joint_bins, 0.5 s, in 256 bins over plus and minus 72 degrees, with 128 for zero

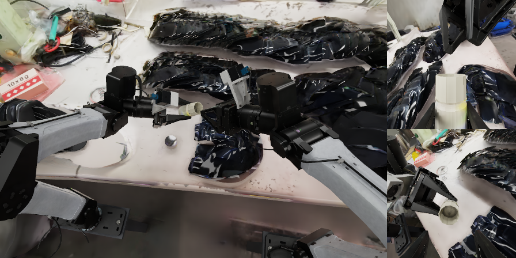R joints 34 79 56 -12 -28 14, 292 -10 220, 34 79 -51, 66 -58 -47, 58. L joints -16 89 40 18 59 43, 308 62 172, 20 -95 -26, -95 -12 -28, 37. Camera -7 -20 750, 41 9 -91, 16 -99 -2

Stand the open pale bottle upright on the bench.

128 128 128 128 128 128 157 128 128 128 128 128 128 0
